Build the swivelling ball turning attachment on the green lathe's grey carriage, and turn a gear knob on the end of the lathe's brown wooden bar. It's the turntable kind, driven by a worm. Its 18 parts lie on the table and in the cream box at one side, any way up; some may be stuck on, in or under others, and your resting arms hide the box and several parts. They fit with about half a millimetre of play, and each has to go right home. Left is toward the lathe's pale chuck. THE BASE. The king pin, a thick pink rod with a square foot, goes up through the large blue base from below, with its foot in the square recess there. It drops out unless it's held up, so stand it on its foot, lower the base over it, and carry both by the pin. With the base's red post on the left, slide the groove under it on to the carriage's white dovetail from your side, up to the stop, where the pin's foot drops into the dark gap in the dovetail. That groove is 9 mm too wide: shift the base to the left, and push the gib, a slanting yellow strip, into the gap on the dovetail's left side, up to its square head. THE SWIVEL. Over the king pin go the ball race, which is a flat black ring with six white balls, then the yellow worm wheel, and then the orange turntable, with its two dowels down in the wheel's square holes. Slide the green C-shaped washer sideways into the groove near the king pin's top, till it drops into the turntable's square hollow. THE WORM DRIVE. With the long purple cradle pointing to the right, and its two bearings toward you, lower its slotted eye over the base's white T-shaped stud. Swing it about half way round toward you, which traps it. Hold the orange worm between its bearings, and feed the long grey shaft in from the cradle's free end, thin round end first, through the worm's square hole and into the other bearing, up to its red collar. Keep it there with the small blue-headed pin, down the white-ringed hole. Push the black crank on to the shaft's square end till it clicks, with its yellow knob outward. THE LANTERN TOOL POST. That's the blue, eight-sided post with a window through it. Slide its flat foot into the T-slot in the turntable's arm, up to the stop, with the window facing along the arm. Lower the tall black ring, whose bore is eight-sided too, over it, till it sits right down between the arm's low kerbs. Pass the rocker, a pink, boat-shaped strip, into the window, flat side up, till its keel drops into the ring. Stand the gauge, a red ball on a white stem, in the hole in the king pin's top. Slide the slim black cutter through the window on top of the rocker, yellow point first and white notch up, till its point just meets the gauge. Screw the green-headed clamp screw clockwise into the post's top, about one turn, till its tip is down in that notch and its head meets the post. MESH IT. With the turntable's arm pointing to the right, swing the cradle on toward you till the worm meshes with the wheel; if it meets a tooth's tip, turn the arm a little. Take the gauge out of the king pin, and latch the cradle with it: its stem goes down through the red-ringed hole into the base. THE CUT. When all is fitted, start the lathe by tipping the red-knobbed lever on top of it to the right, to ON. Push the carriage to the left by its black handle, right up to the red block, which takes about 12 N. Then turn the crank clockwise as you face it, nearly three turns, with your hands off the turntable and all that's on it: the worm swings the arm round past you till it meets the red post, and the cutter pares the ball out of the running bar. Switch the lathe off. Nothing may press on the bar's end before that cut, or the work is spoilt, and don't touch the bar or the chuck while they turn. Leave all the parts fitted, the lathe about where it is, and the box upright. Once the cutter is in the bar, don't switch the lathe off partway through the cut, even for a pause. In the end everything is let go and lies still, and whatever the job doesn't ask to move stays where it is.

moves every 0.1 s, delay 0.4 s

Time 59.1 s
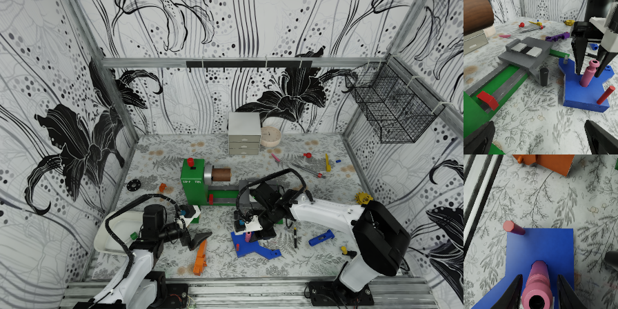C550 R516706326453587485469500595039 L474695333583535543546501411095

R499513497
R501511498
R501508498
R502508498
R502508498
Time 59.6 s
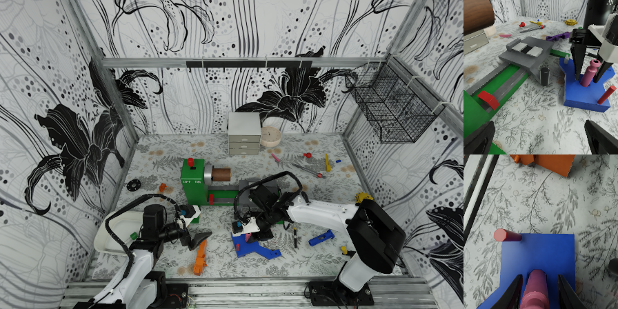C550 R514709325452587485470500595039 L474695333583536543546501411095

R503508497
R502506498
R501504500
hold
hold
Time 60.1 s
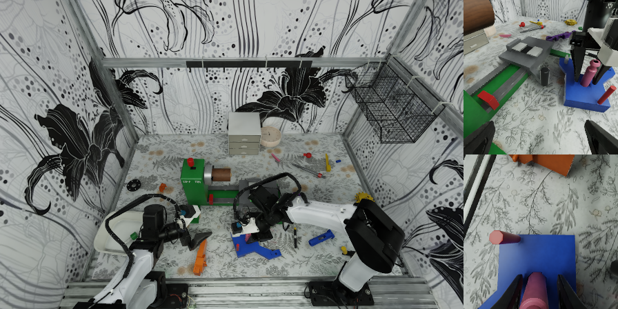C550 R513710325452587485470499595039 L474695333583536543546501411095

hold
hold
hold
R505493500
R509485501
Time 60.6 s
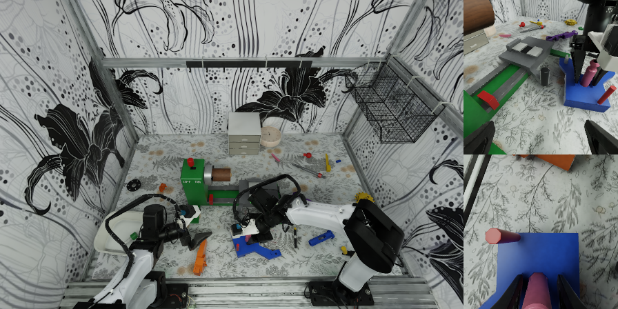C550 R514711325453587487470499596039 L474695333583536543546501411095

R513479502
R514471504
R513464507502499502500
R512462507502498503500
R508470504502498503500
R506479501501498503500
R503485499500498503500
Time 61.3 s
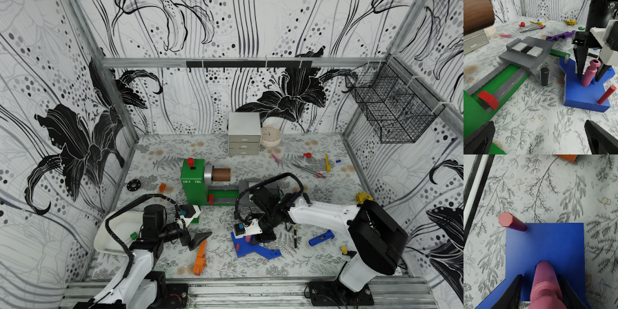C550 R517709325456589485471502596039 L474695333583536543546501411095

R501486500500498503500
R500485501501499503500
R499485502501499504500
R498486502501499504500
R497489502501499503500
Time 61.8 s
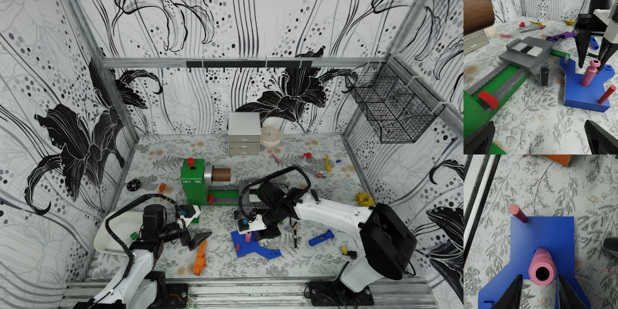C550 R520704326456589486471501596039 L474695333583536543546501411095

R498495500
hold
hold
hold
hold
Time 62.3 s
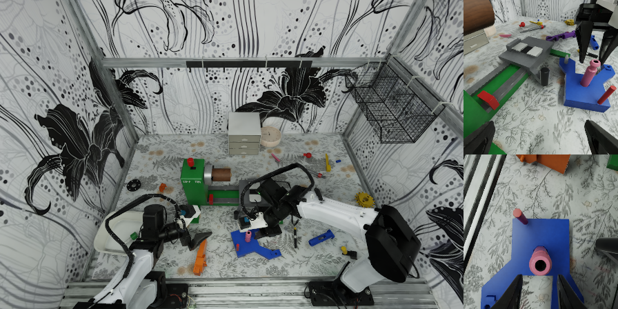C550 R520701326454588486470499595039 L474695333583536543546501411095

R505491502
R510481504
R514474505
R515472504
R511484499
R508495496
R505502495
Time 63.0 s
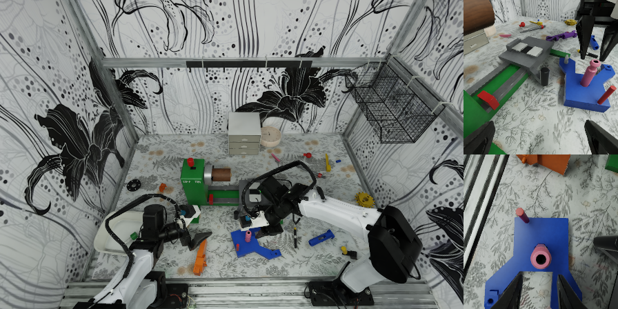C550 R521698327454588486470499595039 L474695333583536543546501411095

R503502497
R502502499
hold
hold
hold
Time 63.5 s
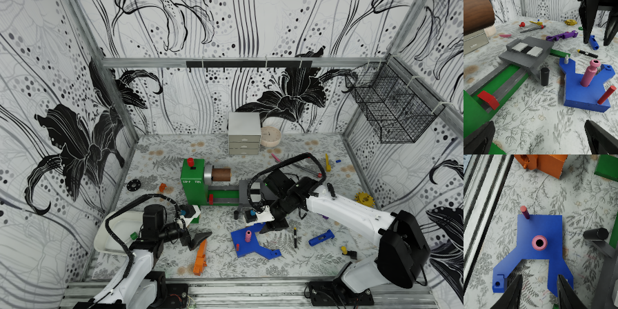C550 R524692328453587487469498595039 L474695333583536543546501411095

R494512499
R488523497
R483533495
R480539494
R483531497
R485526501
R486523502
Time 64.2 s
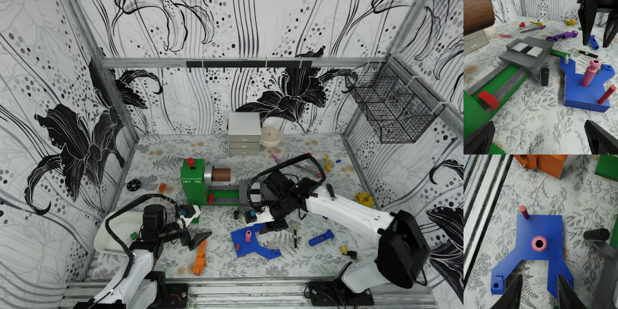C550 R524692328453587487469498595039 L474695333583536543546501411095

R488525500
R490525499
R493520500
R494518501
R495517501
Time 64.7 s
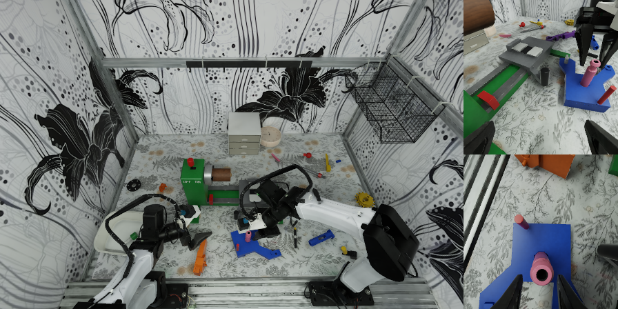C550 R518702325452587485468499595039 L474695333583536543546501411095

R495519499501502498500
R496520499501502497500
R496520498501501497500
R496517499501501497500
R498515500500501497500
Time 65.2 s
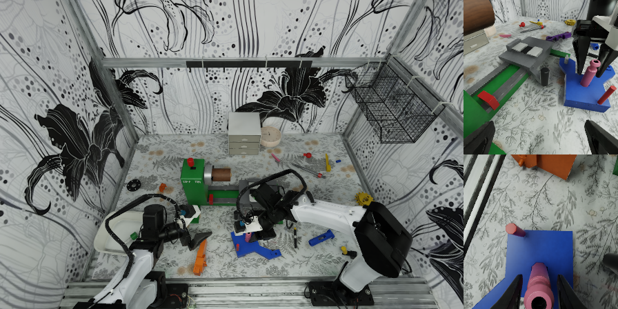C550 R515706325451586485468498595039 L474695333583536543546501411095

R500513500500502497500
R501512499500502497500
R500511499500502497500
R501512499500501497500
R501510499500501497500
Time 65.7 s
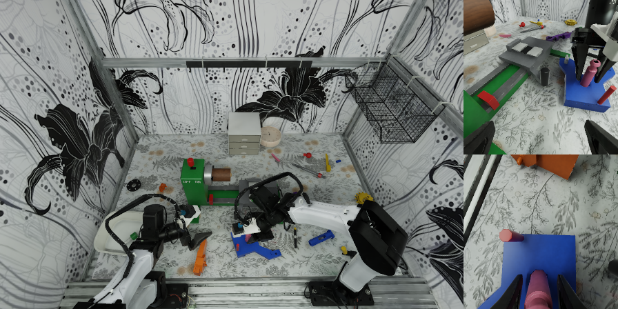C550 R514709325451586485468498595039 L474695333583536543546501411095

R501507500
R500503500
hold
hold
hold
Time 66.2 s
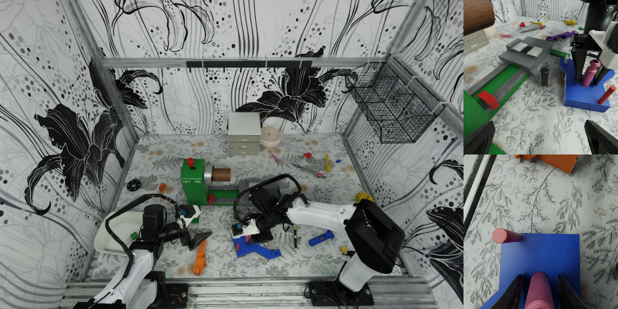C550 R514711325453587485469499595039 L474695333583536543546501411095

hold
R505493501
R509486502
R513479503
R514471504
R513464507502499503500
R511461507503499504500
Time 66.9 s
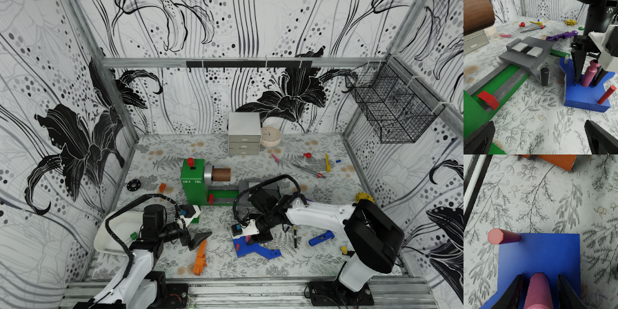C550 R514712325453587486470499595039 L474695333583536543546501411095

R508469504502498503500
R505478501501498503500
R502485500
R501486501500499503500
R500486502501499503500
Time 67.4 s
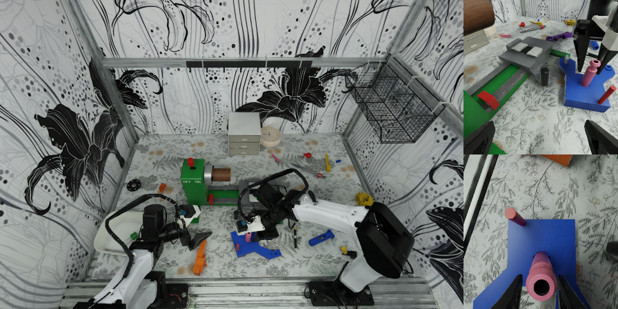C550 R519706326455588486471500596039 L474695333583536543546501411095

R499486502501499503500
R498486502501499504500
R498489502501499503500
R499494500
hold
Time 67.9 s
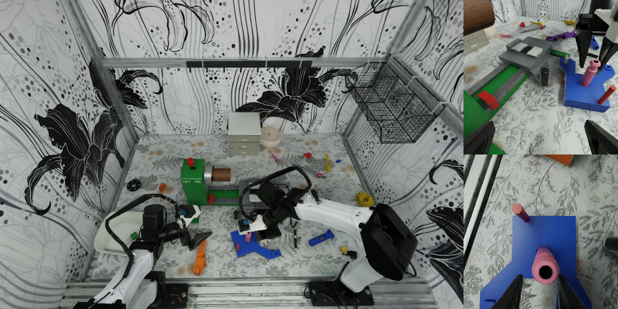C550 R520704326456589486470501595039 L474695333583536543546501411095

hold
hold
hold
hold
R505491502
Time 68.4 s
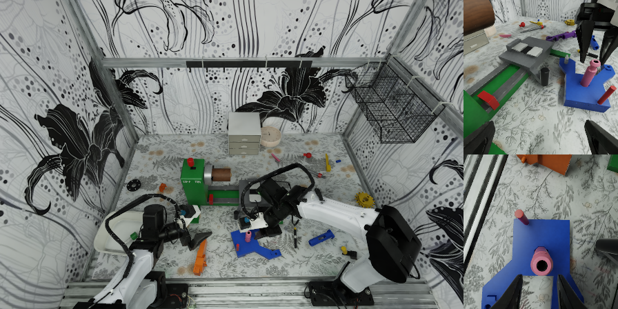C550 R520701326454587486469499595039 L474695333583536543546501411095

R510481504
R513474505
R514473504
R511484499
R508495496
R505502495498499498500
R504502497
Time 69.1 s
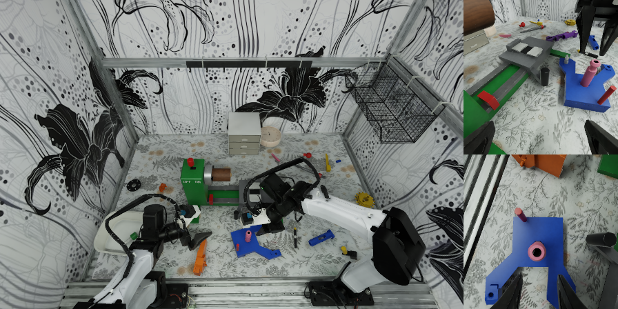C550 R522695328453587488470497595039 L474695333583536543546501411095

R502502498
R502502499
hold
hold
R495512498
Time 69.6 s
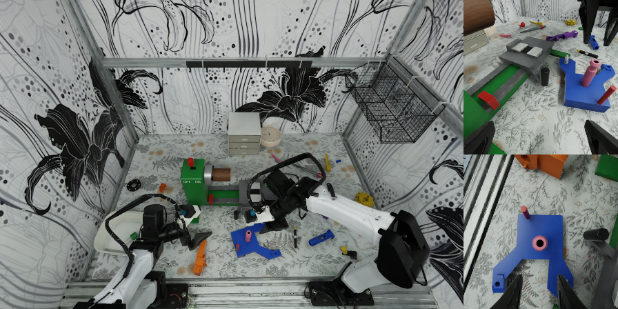C550 R524692328453587487469498595039 L474695333583536543546501411095

R489523496
R483533495
R479536495
R482530499
R484526502
R486523503501503500500
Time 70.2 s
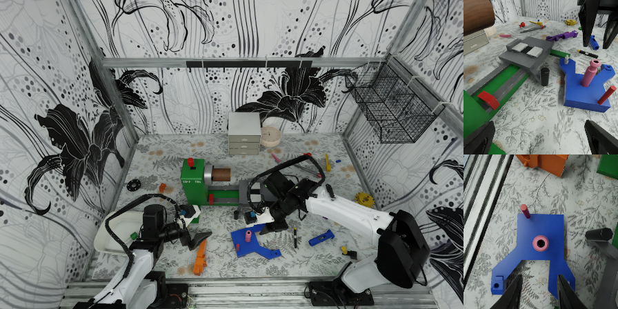C550 R523694327453587486469498595039 L474695333583536543546501411095

R487524501
R489524499
R491520500
R492517501
R494517501
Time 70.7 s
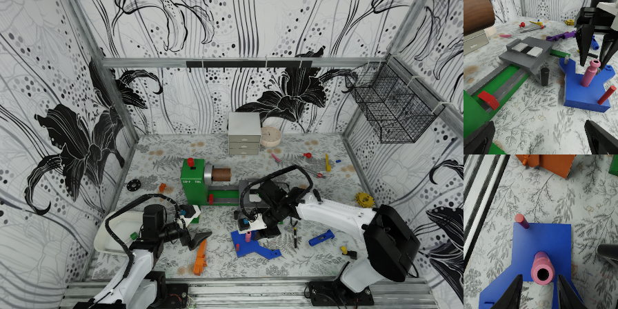C550 R518703325452587485468498595039 L474695333583536543546501411095

R494519500501502497500
R495521499500502497500
R495521499500501497500
R496517500501501497500
R498514500501501497500
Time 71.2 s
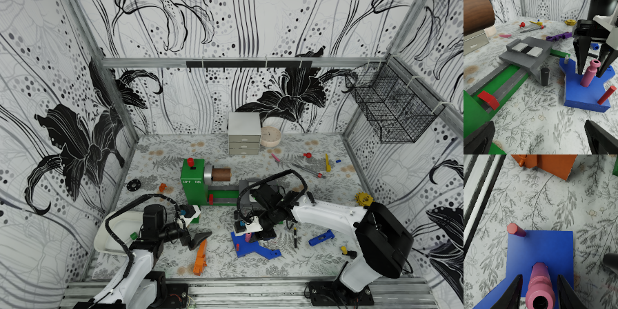C550 R515706325451586486469498595039 L474695333583536543546501411095

R499512500501502497500
R500512500500502497500
R500512500500502497500
R500511500500501497500
R500510500500501497500
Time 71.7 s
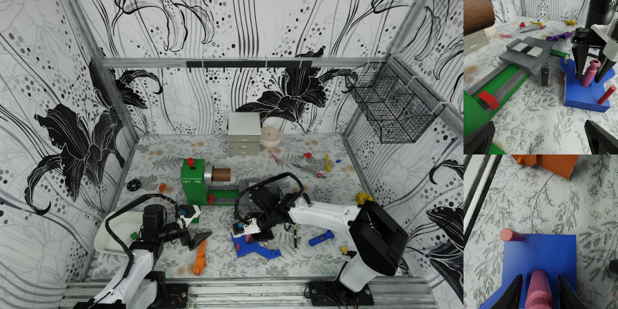C550 R514709325451586485468498595039 L474695333583536543546501411095

R500507500
R500503500
hold
hold
hold
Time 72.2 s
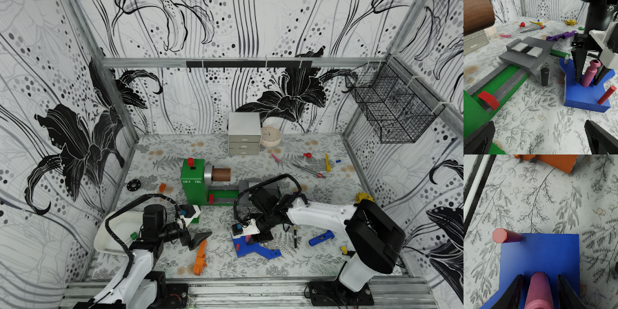C550 R514711325453587486469499595039 L474695333583536543546501411095

hold
R504493501
R509486502
R512479503
R514471504
R513464507502499503500
R512462507502499503500
R508470504501498503500
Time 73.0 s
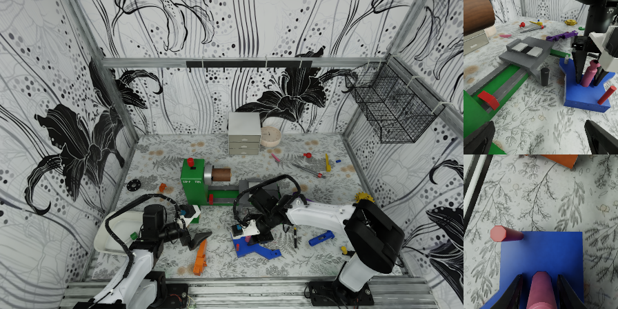C550 R515712324455588485470500595039 L474695333583536543546501411095

R505479501500498502500
R503486499500498502500
R501487499500498503500
R500486501501499504500
R499486501501499504500
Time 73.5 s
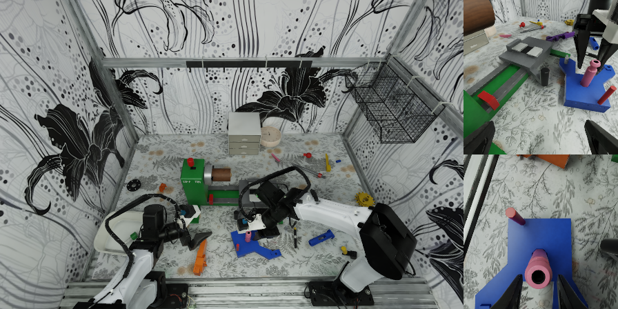C550 R519704326455588487471500596039 L474695333583536543546501411095

R498487502501499504500
R498490501501499503500
R499495500
hold
hold
